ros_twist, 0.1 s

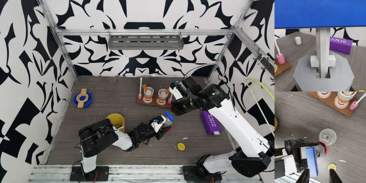R 229 -137 289, 37 21 -90, 37 -93 -6, 28. L 224 -119 141, 48 -87 -9, -87 -48 0, 48. Camera -151 59 883, 64 -1 -77, -1 -100 1

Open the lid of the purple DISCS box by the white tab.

right_twist: {linear: {x: 0.099, y: -0.175, z: -0.052}, angular: {x: 0.43, y: 0.00, z: -1.21}}
right_gripper: {position: 0.028}
left_twist: {linear: {x: -0.010, y: -0.014, z: 0.107}, angular: {x: -0.02, y: 0.08, z: -0.10}}
left_gripper: {position: 0.005}
